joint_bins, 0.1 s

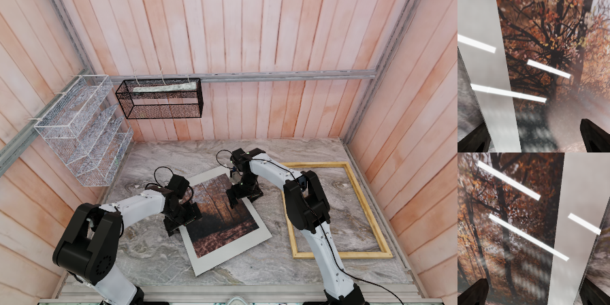R joints 31 137 116 -70 -13 5, 372 -30 21, -13 19 -97, 44 -87 -23, 88. L joints -19 94 53 -38 10 -47, 281 172 21, 11 -22 -97, 42 -87 25, 87. Camera -123 -7 828, 70 3 -72, 1 -100 -3

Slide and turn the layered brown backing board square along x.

127 124 121 132 128 131 248 128 131 132 127 130 132 247
